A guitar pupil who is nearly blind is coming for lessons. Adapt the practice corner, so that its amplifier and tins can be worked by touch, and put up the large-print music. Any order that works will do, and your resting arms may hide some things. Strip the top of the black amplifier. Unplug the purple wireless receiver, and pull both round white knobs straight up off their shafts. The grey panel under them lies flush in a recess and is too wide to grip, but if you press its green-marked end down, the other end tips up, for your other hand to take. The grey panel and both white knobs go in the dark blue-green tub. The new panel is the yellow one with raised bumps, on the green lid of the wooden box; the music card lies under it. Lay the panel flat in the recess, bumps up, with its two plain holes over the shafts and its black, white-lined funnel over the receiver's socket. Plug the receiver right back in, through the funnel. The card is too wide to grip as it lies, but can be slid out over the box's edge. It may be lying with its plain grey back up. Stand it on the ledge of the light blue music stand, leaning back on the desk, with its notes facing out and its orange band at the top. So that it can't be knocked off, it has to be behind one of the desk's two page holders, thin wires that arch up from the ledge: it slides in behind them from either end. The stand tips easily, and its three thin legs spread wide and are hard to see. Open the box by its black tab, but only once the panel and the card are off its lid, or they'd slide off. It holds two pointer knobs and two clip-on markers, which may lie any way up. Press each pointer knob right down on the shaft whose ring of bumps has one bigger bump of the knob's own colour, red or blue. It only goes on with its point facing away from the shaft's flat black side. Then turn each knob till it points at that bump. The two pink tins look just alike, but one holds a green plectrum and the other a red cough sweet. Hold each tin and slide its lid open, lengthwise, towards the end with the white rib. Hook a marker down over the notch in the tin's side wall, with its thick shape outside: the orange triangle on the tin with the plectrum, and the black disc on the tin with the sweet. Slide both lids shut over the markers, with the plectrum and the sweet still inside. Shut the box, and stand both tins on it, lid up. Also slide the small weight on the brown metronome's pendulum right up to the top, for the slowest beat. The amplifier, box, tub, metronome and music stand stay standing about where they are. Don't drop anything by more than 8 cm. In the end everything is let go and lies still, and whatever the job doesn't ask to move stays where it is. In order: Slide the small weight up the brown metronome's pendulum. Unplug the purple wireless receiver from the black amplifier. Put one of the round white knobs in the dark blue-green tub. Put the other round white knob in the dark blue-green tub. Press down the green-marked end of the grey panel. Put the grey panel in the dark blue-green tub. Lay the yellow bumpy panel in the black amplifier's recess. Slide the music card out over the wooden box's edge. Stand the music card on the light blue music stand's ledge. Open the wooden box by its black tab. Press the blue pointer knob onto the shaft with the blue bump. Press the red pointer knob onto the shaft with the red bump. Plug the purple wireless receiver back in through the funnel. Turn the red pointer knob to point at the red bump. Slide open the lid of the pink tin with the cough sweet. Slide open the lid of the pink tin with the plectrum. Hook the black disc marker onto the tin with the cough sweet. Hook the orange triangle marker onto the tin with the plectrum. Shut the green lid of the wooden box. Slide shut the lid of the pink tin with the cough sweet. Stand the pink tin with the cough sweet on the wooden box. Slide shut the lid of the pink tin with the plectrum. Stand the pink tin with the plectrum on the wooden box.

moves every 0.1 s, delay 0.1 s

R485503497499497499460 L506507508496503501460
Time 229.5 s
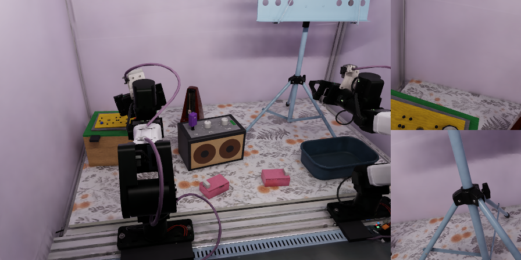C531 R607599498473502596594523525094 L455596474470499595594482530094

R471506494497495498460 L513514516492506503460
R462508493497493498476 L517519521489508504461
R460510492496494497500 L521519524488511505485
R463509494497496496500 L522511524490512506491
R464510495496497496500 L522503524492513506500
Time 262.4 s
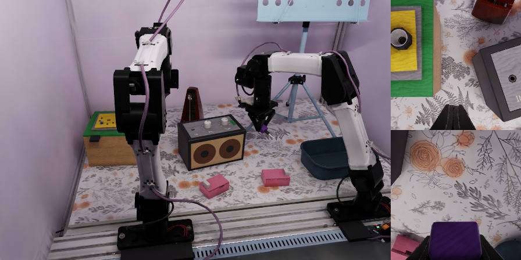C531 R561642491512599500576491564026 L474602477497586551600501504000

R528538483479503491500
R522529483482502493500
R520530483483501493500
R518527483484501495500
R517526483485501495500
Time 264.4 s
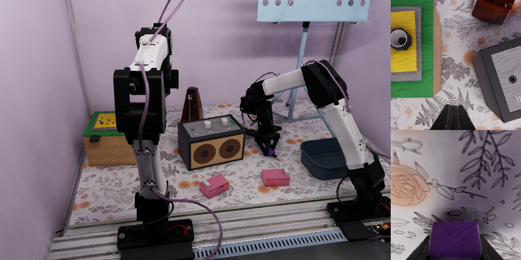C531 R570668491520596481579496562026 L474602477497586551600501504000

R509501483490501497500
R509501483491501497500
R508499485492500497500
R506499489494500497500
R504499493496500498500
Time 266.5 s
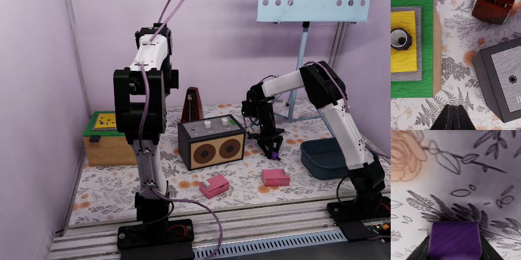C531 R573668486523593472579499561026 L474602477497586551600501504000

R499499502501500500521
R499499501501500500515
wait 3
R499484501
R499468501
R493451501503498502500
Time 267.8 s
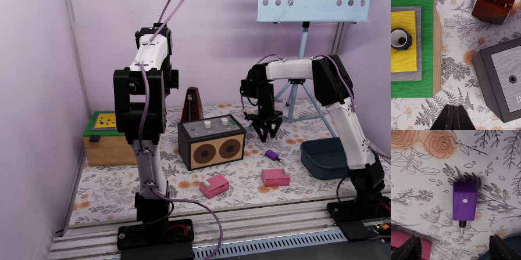C531 R565648490514598485576499565046 L474602477497586551600501504000

R456447493518492516500
R456453497518493517500
R453459500519494518500
R450461503521493521500
R447466504521493523500
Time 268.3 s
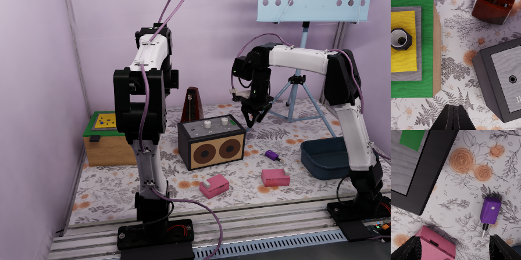C531 R550631486498600504568499573046 L474602477497586551600501504000

R446469504522493524500
R446477504520493522500
R444484504517493520500
R450488506515494518500
R456492506511495513500
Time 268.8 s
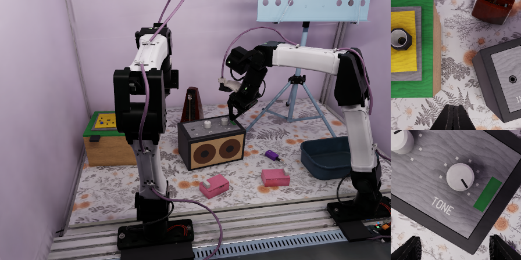C531 R533624486474594522560498580046 L474602477497586551600501504000

R462497504507495509500
R465498504505495507500
R467501503504495505500
R471501502503496504500
R474499501503496504500
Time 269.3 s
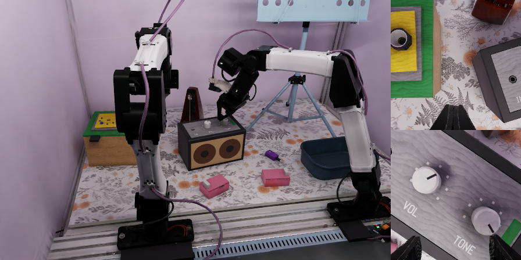C531 R524625487467591525557498582046 L474602477497586551600501504000

R476497500504496504500
R478498499503496504500
R478499499503496504500
R477499500503496504500
R480498500503496504500
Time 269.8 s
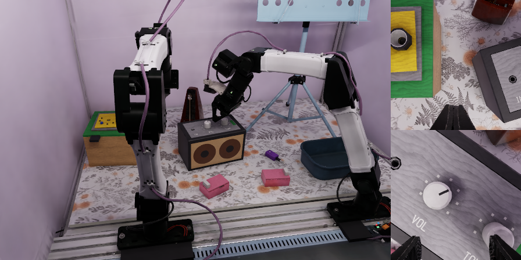C531 R520626487466591525556498583046 L474602477497586551600501504000

R482496500503496504500
R485495500503497503500
R486495500503497504500
R487496499503497503500
R488498498502497503500
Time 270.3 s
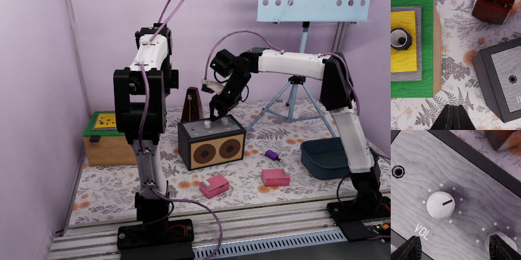C531 R518626488465590525555498583046 L474602477497586551600501504000

R489498498502497502500
R491499500502498502500
R495498502
R498498502
R499498501
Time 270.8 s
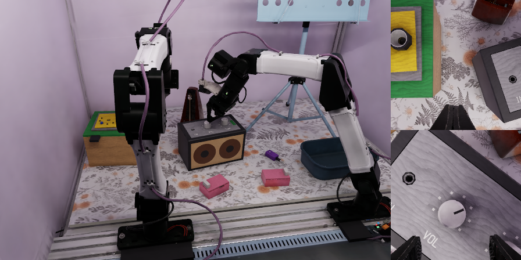C531 R515626487463589525553497585046 L474602477497586551600501504000

hold
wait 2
R498506501
R495512502
R494516503
R495517502
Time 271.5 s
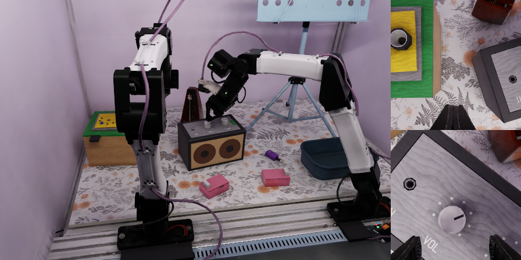C531 R514626488462589526553497585046 L474602477497586551600501504000

R497518501
R498518500
R498519499
R498521499
R499522498498500497500
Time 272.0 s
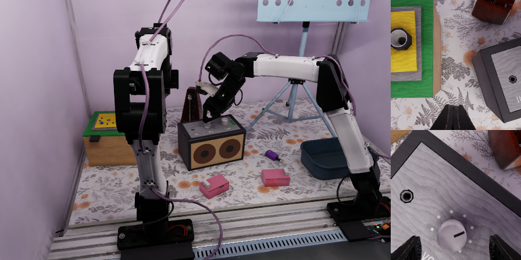C531 R511628489461588527553497585046 L474602477497586551600501504000

R499522498498500497500
R500520497498500497500
R502517497498500497500
R503514496498500497500
R504513496498500497500
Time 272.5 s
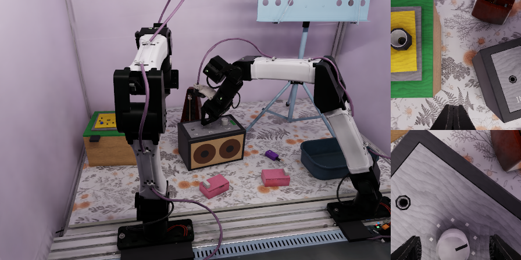C531 R510631490461588527553497585046 L474602477497586551600501504000

R504513496498500497500
R504513496498500497500
R503512496498500498500
R502507498
R501503499
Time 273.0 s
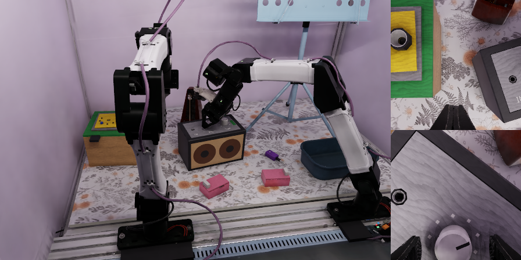C531 R511634489463589526552497585046 L474602477497586551600501504000

hold
hold
hold
hold
R500500500500500500473
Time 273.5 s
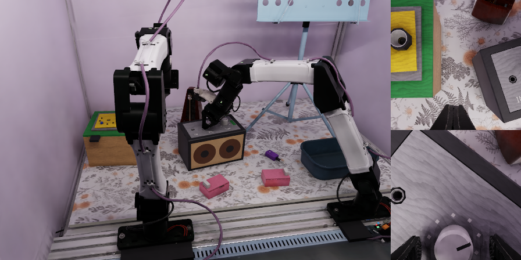C531 R511635489463589526552497585046 L474602477497586551600501504000

R500500500500500500473
R500500500500500500483
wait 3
R500490501500501500506
R500482500
R500472500
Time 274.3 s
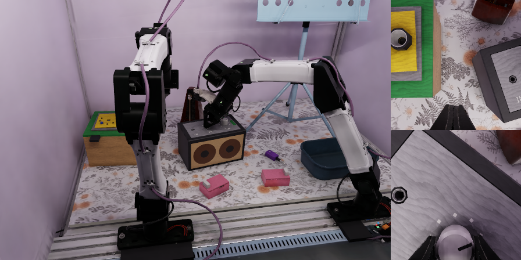C531 R511634488463589525552498585023 L474602477497586551600501504000

R500465500
R500468500
R501479499
R504494497
R505498497
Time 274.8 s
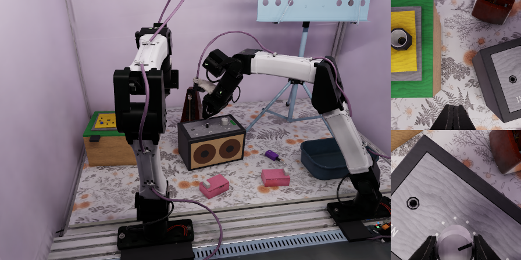C531 R510626489461588526552498585023 L474602477497586551600501504000

R503497498
R502497499
R501496500
R499496500
R499497501
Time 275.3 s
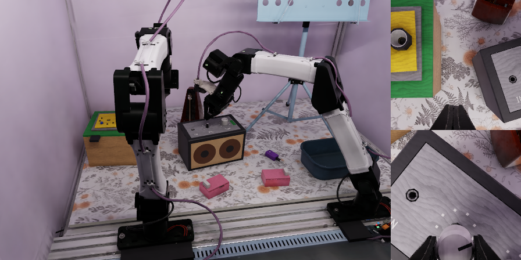C531 R511626488463589525552498585023 L474602477497586551600501504000

hold
hold
hold
hold
hold
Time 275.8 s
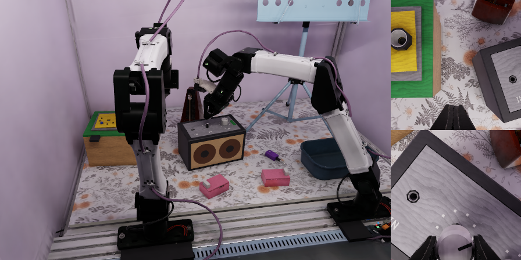C531 R511626488463589525553498585023 L474602477497586551600501504000

hold
R515499499500504500500
R530500499500508499500
R544500498500511499500
R536489501502510502500
R535480506504511505500
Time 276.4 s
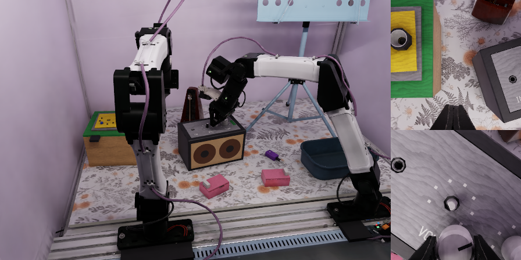C531 R518631485469592523556498583023 L474602477497586551600501504000

R538481509505513505500
R548490506503515503500
R538492506503512502500
R537492506503512502500
R538493506503513502500
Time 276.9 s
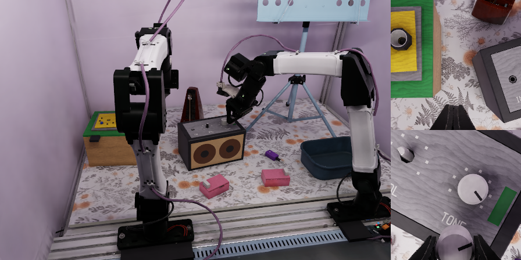C531 R532628485471591528567498575023 L474602477497586551600501504000

R548498503502515501500
R540496504502512501500
R539494504503512502500
R540496504503512502500
R550502501502514501500
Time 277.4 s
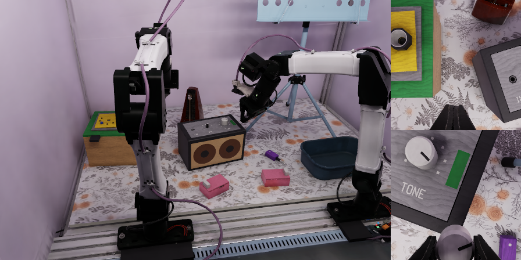C531 R544628485475591532576498565023 L474602477497586551600501504000

R540500503502512500500
R539499503503512501500
R540501503502512501500
R550507500501514500500
R541503501501512500500
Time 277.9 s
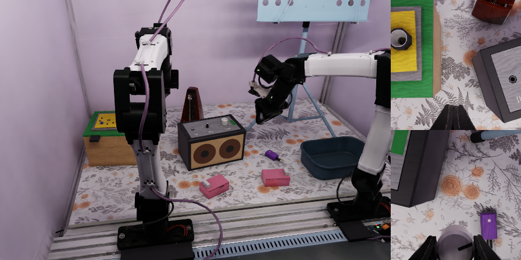C531 R559629485479592534584499554023 L474602477497586551600501504000

R539502501502512500500
R540504500502512500500
R550510498500514499500
R541507499501511499500
R540506500501511499500
